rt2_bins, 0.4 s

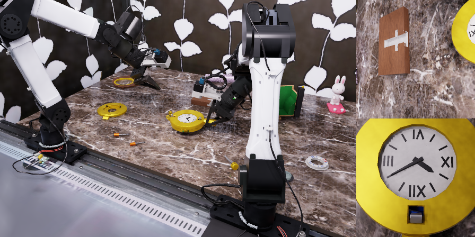R 308 -54 39, -14 57 -81, 97 26 1, 21. L 326 135 148, 53 -51 -68, -81 -7 -59, 79. Camera -500 -400 527, 76 44 -48, 49 -87 -1

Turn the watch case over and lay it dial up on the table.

0 126 128 123 127 129 128 237 128 128 128 128 128 128 39
